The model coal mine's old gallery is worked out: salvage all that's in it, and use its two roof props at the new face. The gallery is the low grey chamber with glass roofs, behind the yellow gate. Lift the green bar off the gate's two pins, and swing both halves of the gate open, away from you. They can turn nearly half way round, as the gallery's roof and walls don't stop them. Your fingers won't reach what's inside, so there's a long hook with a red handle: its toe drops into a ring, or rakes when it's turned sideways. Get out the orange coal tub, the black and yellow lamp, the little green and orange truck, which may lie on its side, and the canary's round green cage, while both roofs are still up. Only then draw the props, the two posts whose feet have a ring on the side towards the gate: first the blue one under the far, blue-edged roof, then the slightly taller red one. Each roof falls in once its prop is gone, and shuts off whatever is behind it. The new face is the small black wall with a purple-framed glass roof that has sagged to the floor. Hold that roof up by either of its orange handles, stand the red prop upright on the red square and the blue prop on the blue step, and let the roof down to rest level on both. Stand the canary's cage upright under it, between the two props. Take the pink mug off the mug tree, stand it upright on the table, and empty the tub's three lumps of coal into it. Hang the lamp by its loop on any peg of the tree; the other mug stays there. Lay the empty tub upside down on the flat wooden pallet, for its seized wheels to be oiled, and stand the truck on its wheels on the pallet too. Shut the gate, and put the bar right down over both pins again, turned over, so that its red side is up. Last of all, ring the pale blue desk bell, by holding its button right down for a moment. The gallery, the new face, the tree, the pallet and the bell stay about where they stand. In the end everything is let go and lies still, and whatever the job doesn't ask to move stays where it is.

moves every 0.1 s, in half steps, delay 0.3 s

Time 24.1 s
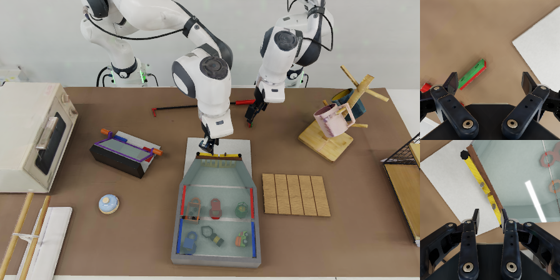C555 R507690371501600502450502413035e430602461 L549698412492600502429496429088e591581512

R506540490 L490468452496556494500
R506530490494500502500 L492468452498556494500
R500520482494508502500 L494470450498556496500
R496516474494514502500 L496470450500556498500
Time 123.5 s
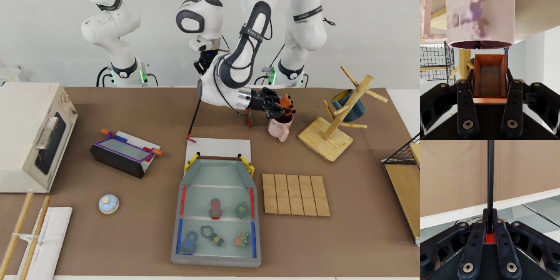C555 R501713479493599486402496520009e412580514 L579686417596528507493497600043e568593487

L482498484496502456490
L482500484496504466490
L484500486496504476490
L486500488498502486490
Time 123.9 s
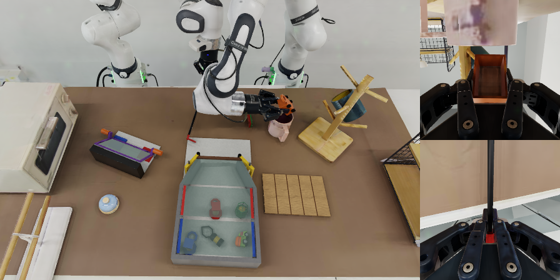C555 R501713479493599486402496520009e412580514 L578685417599510507493498600043e559600485

L488496490498502490490
L490496490498502494490
L492498490498502494490
L494500490498502494490
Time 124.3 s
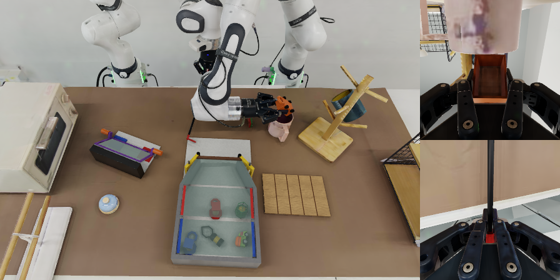C555 R501713479493599486402496520009e412580514 L577686416600502507493499600043e554604484

L494500490498502494490
L496498490498502502490
L498494490498502508490
L500492490496502518490
L504490492496502528490
L508488494496502534490
L516490498498500538490
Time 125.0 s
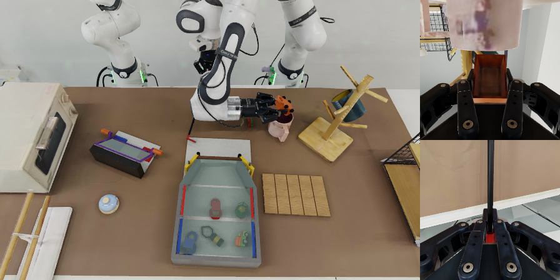C555 R501713479493599486402496520009e412580514 L576685416600504507493499600043e555603485

L522494502498500542490
L524498506500500544490
L524502508500500546490
L522504512500500548490
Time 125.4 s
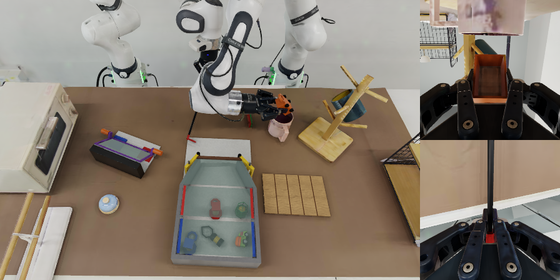C555 R501713479493599486402496520009e412580514 L576682414598518506494501600043e563597486

L520506512500500550490
L518506514500498550490
L508506516500498552490
L498506516500498554490
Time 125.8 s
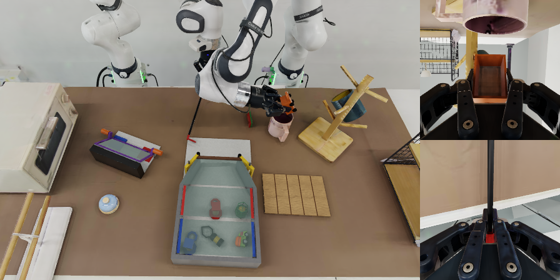C555 R501713479493599486402496520009e412580514 L578680413593537504495501600043e575589489

L470508514500498558490
L446508510500498560490
L426516497500502550490
L416522483500504538490
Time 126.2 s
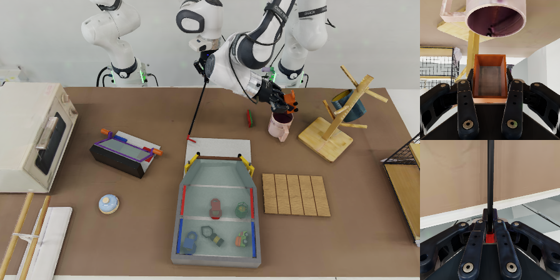C555 R501713479493599486402496520009e412580514 L578679413582558504495501600043e588584492

L410530473502506526490
L406534465502506516490
L400534455502506506490
L396536449502508500490
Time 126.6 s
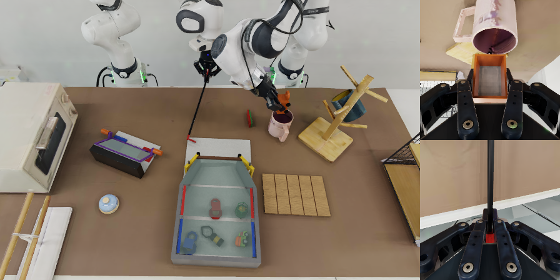C555 R501713479493599486402496520009e412580514 L567681411566575501497501600043e593583493

L416532457
L416536455502504498490
L414540453502504500490
L408540451502506502490
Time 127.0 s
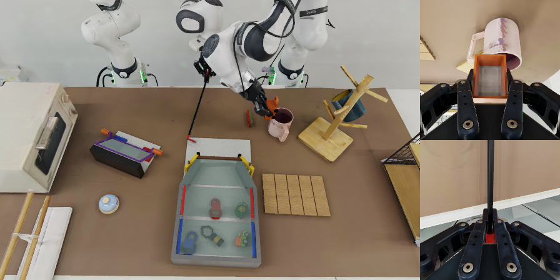C555 R501713479493599486402496520009e412580514 L556684406564576498502501600043e585585491

L408552451
L410564451502504500490
L428562459
L440568464
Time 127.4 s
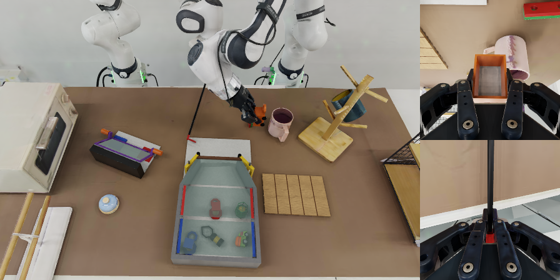C555 R501713479493599486402496520009e412580514 L547688402564576495505502600043e576589488

L450568470
L454564474504498504490
L464550480504498504490
L468544484504498504490
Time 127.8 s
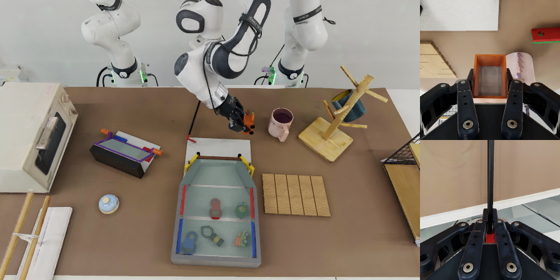C555 R501713479493599486402496520009e412580514 L539695397566575494507502600043e567595485

L470540486504498504490
L470540488506498506490
L472540488506498506490
L474540488504498504490
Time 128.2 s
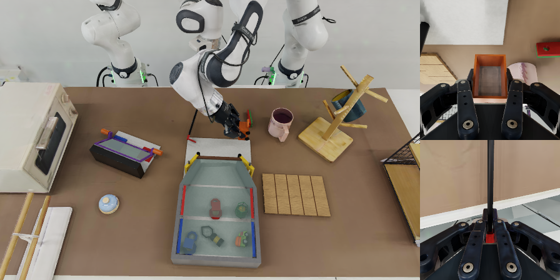C555 R501713479493599486402496520009e412580514 L536700396566575494507502600043e562598483

L474540488504498504490
L474540490504496504490
L474540492504496504490
L478534492504496504490
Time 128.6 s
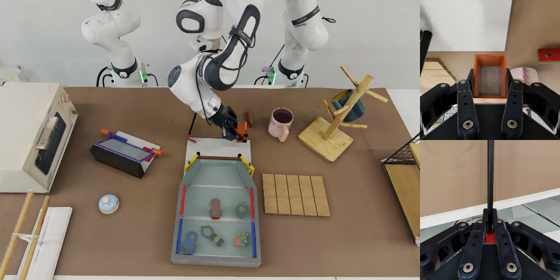C555 R501713479493599486402496520009e412580514 L534702395566575494508501600043e560600482

L480530492504496506490
L482526494504496506490
L484522494504496506490
L484522496504498506490
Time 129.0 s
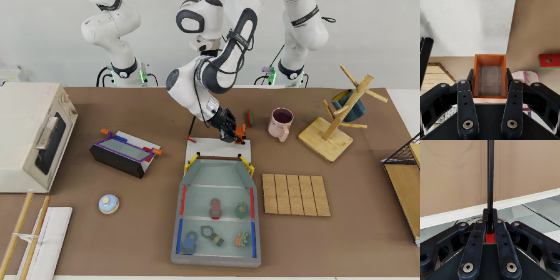C555 R501713479493599486402496520009e412580514 L533704394566575494508501600043e559601481

L484522496504498506490
L484522496504498506490
L486522496504498504490
L486522496504498504490
L488520496
L488518496
L488516498
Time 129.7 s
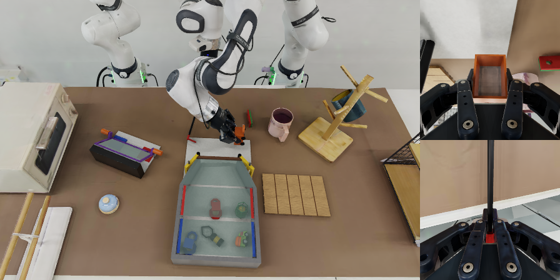C555 R501713479493599486402496520009e412580514 L533705394565575495507501600043e559602480

L490512496
L494508496
L496506498
L498504500
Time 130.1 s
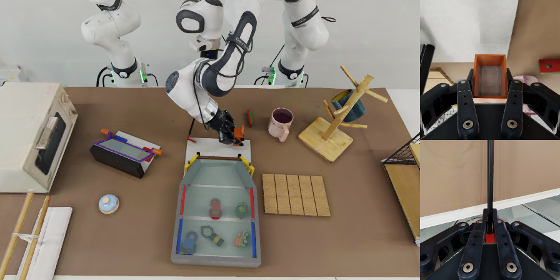C555 R501713479493599486402496520009e412580514 L532706394565576495507500600043e558603480

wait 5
L498508500
L498514498
L498520498
L500522500
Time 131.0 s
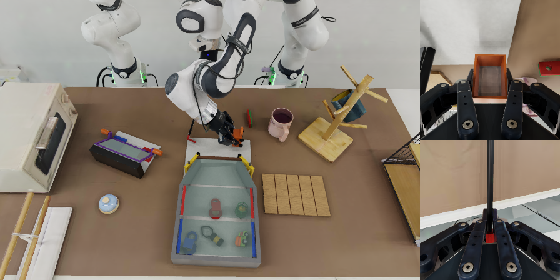C555 R501713479493599486402496520009e412580514 L532707394564576496506500600043e558603479

L500522500
L500520500
L500520500
L500520502
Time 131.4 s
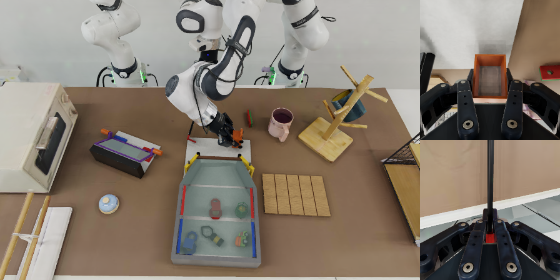C555 R501713479493599486402496520009e412580514 L531710393564576496507499600043e557604478

L502514502
L502508502
L502504502
L502504502
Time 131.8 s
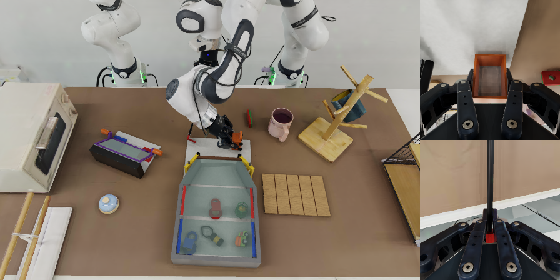C555 R501713479493599486402496520009e412580514 L531713393564576496507499600043e556605478

L502504502
L502504502
L502504502
L502504502
L502504502
L502504502
L502502502
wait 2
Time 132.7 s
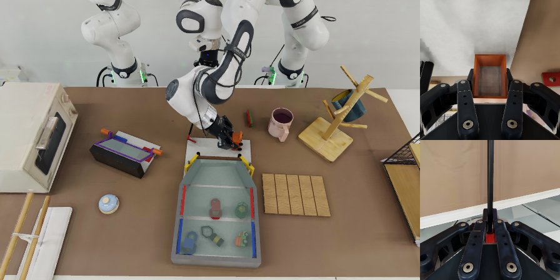C555 R501713479493599486402496520009e412580514 L531713393564576496507500600043e556606478

hold
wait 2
L502502502500500500529
L502502502500500500529
L502502502500500500529
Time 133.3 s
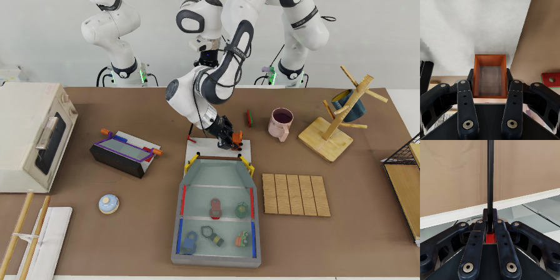C555 R501713479493599486402496520009e412580514 L531713393564576496506500600043e556606478

L502502502500500500524
L500496502500500500511
L498492500
L498492500
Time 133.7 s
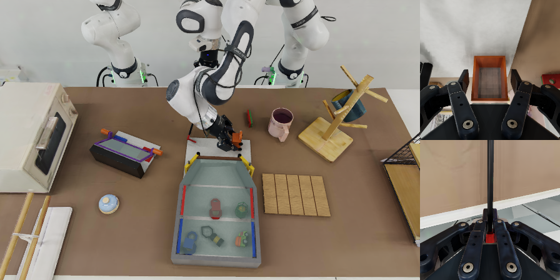C555 R501713479493599486402496520009e412580514 L532714394564576496506500600072e556606478

L498492498
L498492498
L498492498
L498492500
L498490500
L498490500
L498490500
L498490500500500512500
L498488500500500522500
L500486502502500536500
L506480508506498546500
L510474514508500554500
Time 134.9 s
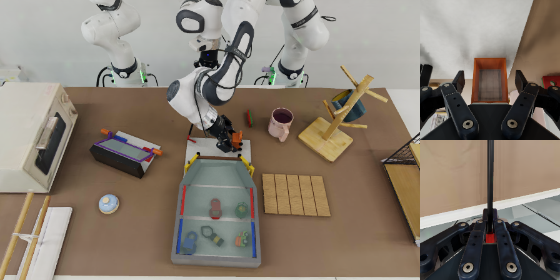C555 R501713479493599486402496520009e412580514 L531715392562578495507501600072e558604478

L512472518508502556500
L512472522508504556500
L510476526508506556500
L508480526508506556500
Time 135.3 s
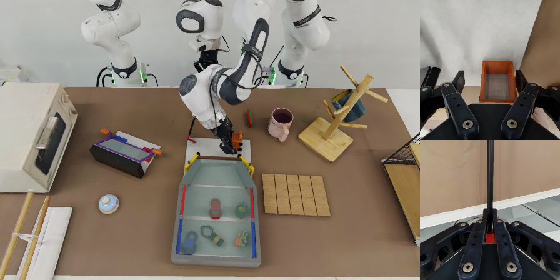C555 R501713479493599486402496520009e412580514 L530715390542591496504502600072e566598478

L506482524506506554500
L506484522506506554500
L506484520506508554500
L506484518504508554500
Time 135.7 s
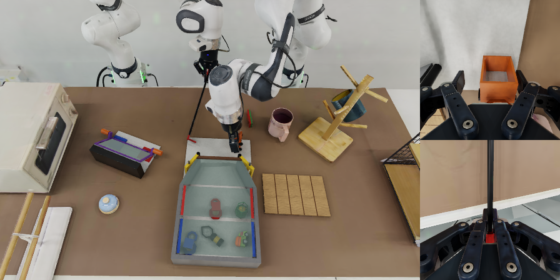C555 R501713479493599486402496520009e412580514 L531713391515599499503501600072e578591481

L506484516502508552500
L504486516502506552500
L502486516502506552500
L502486516500508552500
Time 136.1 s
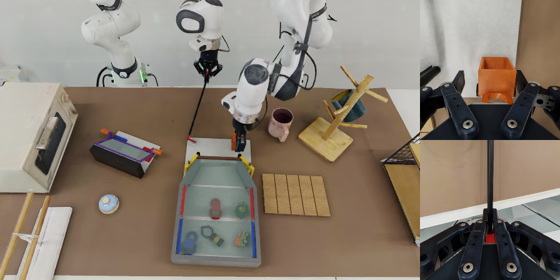C555 R501713479493599486402496520009e412580514 L531712391488599501503499600072e586588482

L502486514500508552500
L500484512498508552500
L498484512500506554500
L494482514500508538500
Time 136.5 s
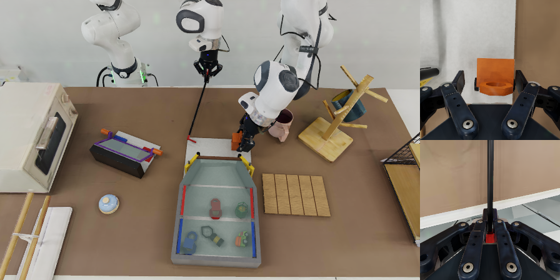C555 R501713479493599486402496520009e412580514 L532713392462592503503498600072e590586483

L492482512498508524500
L488480510498508512500
L482480512498508510500
L482482512498508508500
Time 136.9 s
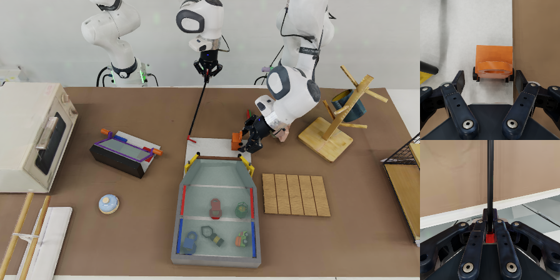C555 R501713479493599486402496520009e412580514 L534713392444583502502499600072e592586482

L484482510498508508500
L486482510498508508500
L488482510498508508500
L488482510498508508500
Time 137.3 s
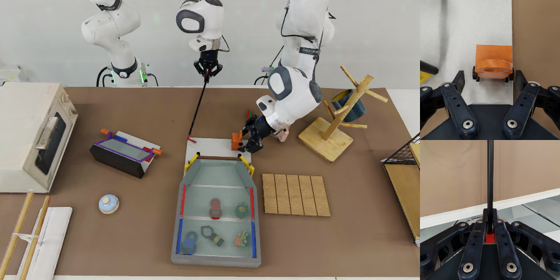C555 R501713479493599486402496520009e412580514 L533713392444583503503499600072e592586482

L488482510498508508500
L488482510498508508500
L490482506498506506500
L494486504498504504500
L496490502
L498494502
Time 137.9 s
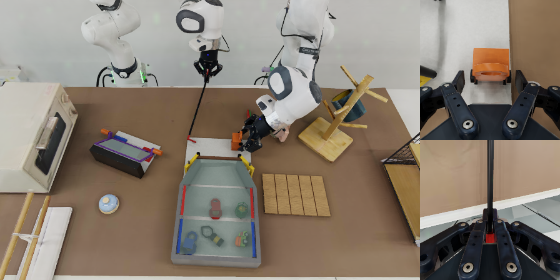C555 R501713479493599486402496520009e412580514 L532712393442582504505499600072e592586482

hold
hold
hold
L500498502500502502460
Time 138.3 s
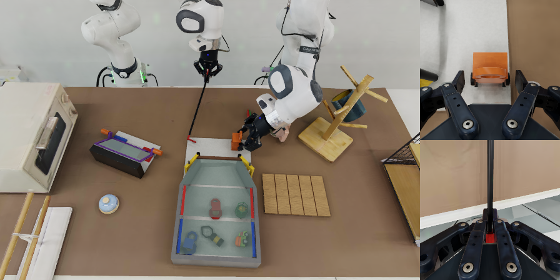C555 R501713479493599486402496520009e412580514 L532711393442581504506499600072e593586482

L500498502500502502460
L500498500500500500460
L500500500500500500460
L500500500500500500460
L500500500500500500460
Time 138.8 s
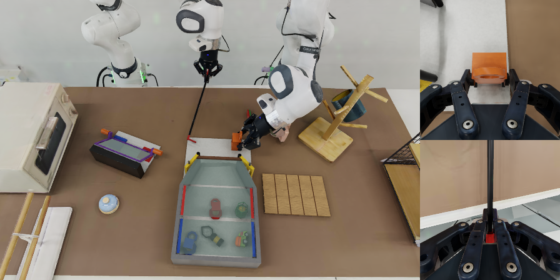C555 R501713479493599486402496520009e412580514 L532710393441581504506499600049e593586482

L500500500500500500460
hold
hold
hold
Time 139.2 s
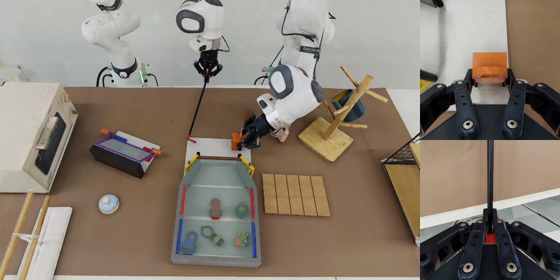C555 R501713479493599486402496520009e412580514 L532710393441581504506499600049e593586483

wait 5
R498488492500498496492 L500486500
R496476484498494494492 L500474500
R510474462498492492492 L506460494496502488490
R524474442496490492492 L514450488496506478490
R541482430496490494492 L524458480494510462490
R553494420496490496492 L528466470490510454490
R563506414498492498492 L528478464490512450490
R571516413500492498492 L526488462488512448490
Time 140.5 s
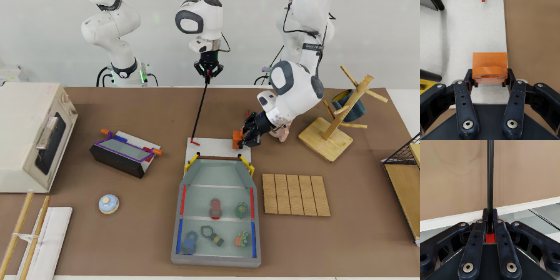C555 R503710473496599486401499517009e412580512 L534705393447585505510501600049e595585485

R556518434502494498492 L524492460488512446490
R540516458 L526492458488512446490
R524512480 L528494454488512444490
R512504490 L530496450488512444490
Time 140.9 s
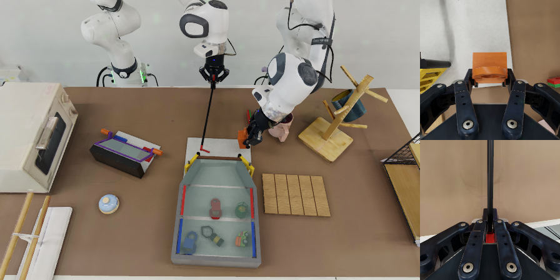C555 R511710462497599485401499513009e417581505 L539702390469595503518503598049e595584487

R506498492 L534500442486512444490
R504494492496496500492 L536502438486512442490
R504494492496496500492 L543506430484512442490
R504496492496496500492 L549506422482514442490
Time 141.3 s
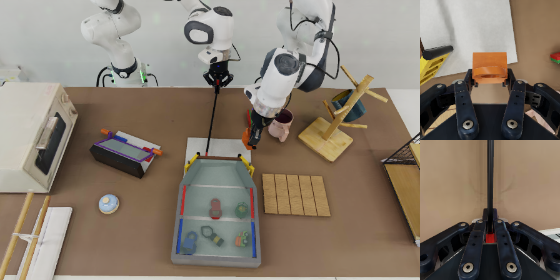C555 R513712461497599487401499513009e420582500 L544700387493600500526502596049e594585486

R504496492 L555508414480512446490
R502496492 L561510410478512450490
R502496492 L563512408478510456490
R502496492 L563512410478510462490
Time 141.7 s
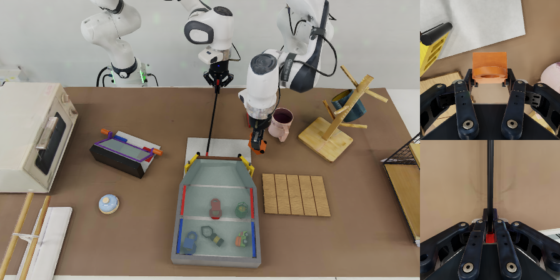C555 R513711460497599487401499513009e420582500 L551700381518598493535500594049e590586483

R502496492 L561512410478508464490
R502496492 L557510410478508466490
R502496494 L555510406476510468490
R502498494 L553510406476512468490
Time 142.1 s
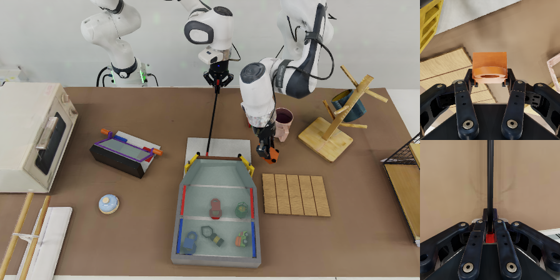C555 R513711460497599487401499513009e420582500 L563702371535592485541499591049e586589479

L553512404474512468490
L553512404474512468490
L551510404474512468490
L551510404476512468490
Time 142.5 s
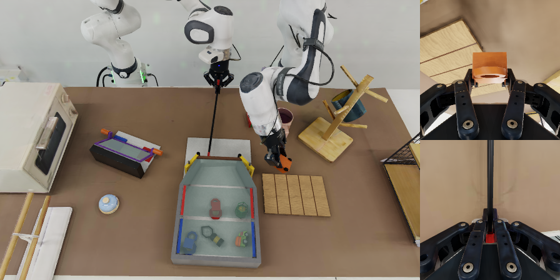C555 R514711459498599485401499512009e420582500 L571703364545587478545499589049e584591475

L551508404476514470490
L551508402476514470490
L551506402474514470490
L551506404474514470490
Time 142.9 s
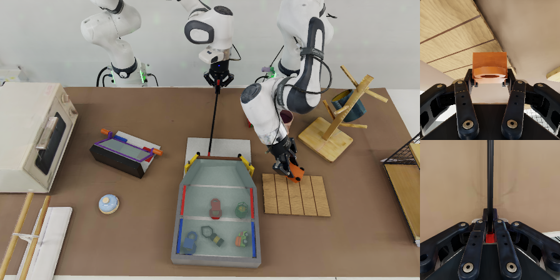C555 R514711459498599485401499511009e420582500 L582706354555578470550499587049e581594471

L531502420478512476490
L525502424480512478490
L521498426480512480490
L521496426480512480490
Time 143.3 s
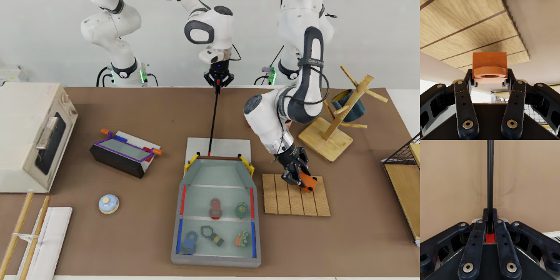C555 R514711459498599485401499511009e420582500 L590708347562569463553498585049e579598467

L517496432482512482490
L504496444484510486490
L496494452486508490490
L490492456486508492490
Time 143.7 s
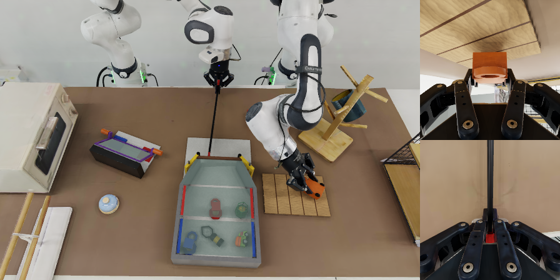C555 R514711459498599485401499511009e420582500 L594708343565564459555497583049e577600465

L488490458486508494490
L490494460486508494490
L490500460488508494490
L490508462488508494490
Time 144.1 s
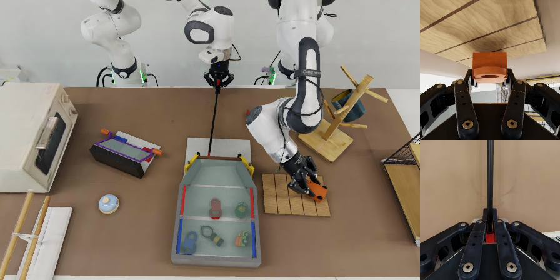C555 R513711459497599485401499511009e420582500 L595709341566563459555497583049e577601464

L490512462488508494490
L490512462488508494490
L492512462488508494490
L492512460488508494490
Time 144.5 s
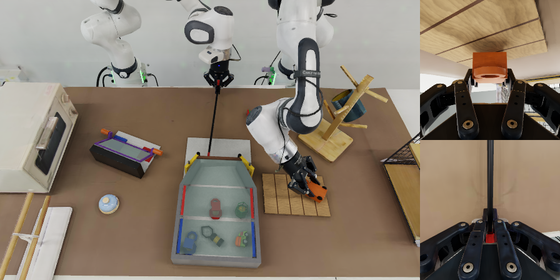C555 R514711459497599485401499512009e420582500 L595710341565563458556497583049e576602463

L492510460488508494490
L492510460488506494490
L490510462488506494490
L490508462488508494490
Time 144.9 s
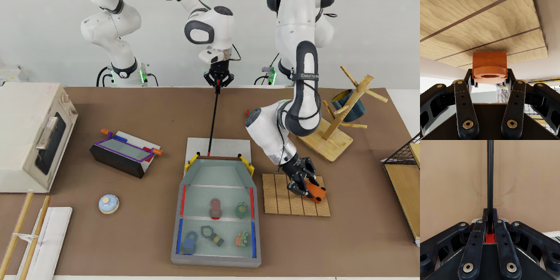C555 R514711459498599485401499512009e420582500 L595712341566563458556497583049e576602463

L490508462490508494490
L490508464490508494490
L490508464490508494490
L490508464490508494490
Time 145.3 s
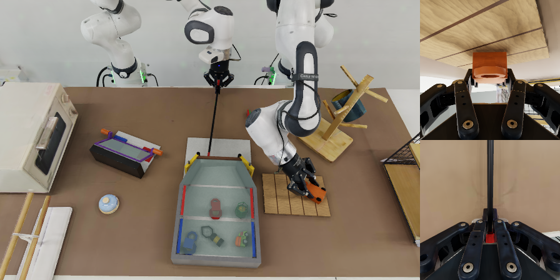C555 R514711459498599485401499512009e420582500 L595712341566563458556498583049e575603463

L490508464490508494490
L490508464490508494490
L490508464490508494490
L492508468490506494490
L492508472492506496490
L492508474492506496490
L492506476494506498490
L492506476494506498490
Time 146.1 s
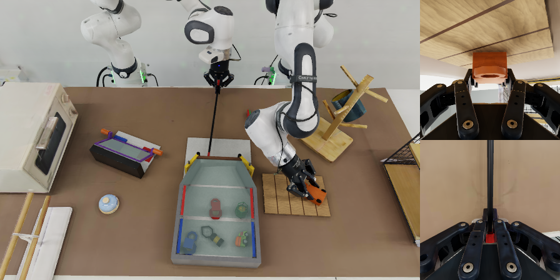C555 R514711459498599485401499512009e420582500 L595712340566561456556498583049e575604462

R502502488 L494506482494506498529
R504504474 L496504486494506498529
R508506456 L498502494494506496529
R510508438 L500500500494504496524
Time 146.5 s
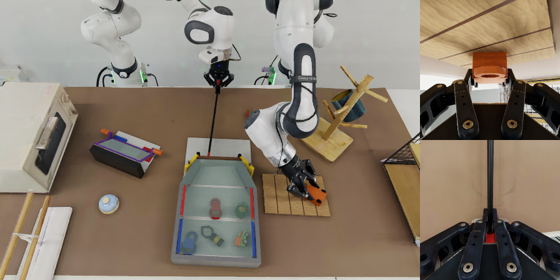C555 R514711459498599485401499512009e420582499 L595712339566561456556498583049e575604462

R509510424502504500492 L500500502494504498511
R505510414 L498498500494504498500
R499508408504504502492 L498496498494504498500
R493506406504504504492 L496494496492504498500
